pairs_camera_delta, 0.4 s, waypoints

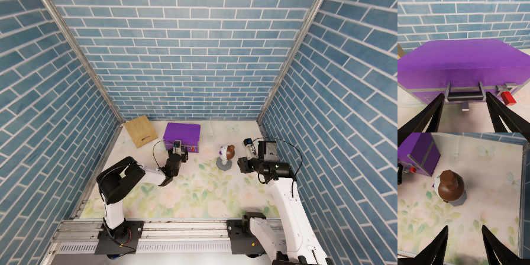R 229 147 669, -14 9 99, 97 -17 15, 59. L -116 99 845, 9 -59 80, 100 8 -6, 71. Camera 801, 1 -64 -77

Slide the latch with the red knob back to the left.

R: rotation rx=+0.1 ry=+0.0 rz=+0.0 grip=+1 | L: position x=+1 y=+18 z=-24 rotation rx=-0.9 ry=+0.0 rz=+0.8 grip=+1
